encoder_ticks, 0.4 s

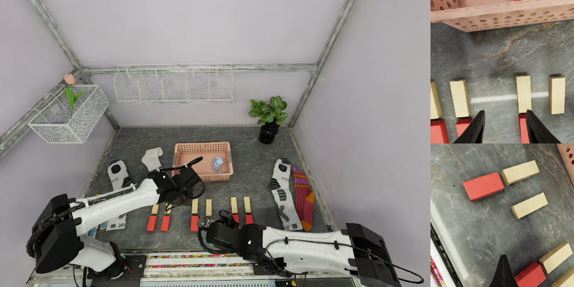R joints 77 63 31 -30 20 3, 113 -75 66, 43 35 -83, 87 -42 27, 0. L joints -52 92 65 -50 -11 -45, 231 67 88, 28 -4 -96, -9 -100 2, 48. Camera -50 -63 790, 64 -1 -77, -2 -100 0
2925,2768,2400,1711,2278,2085,0,1461,3094,2790,1477,1920,1536,48

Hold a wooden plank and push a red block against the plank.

2980,2879,2415,1880,2295,1996,0,1390,3184,2834,1505,1877,1412,48
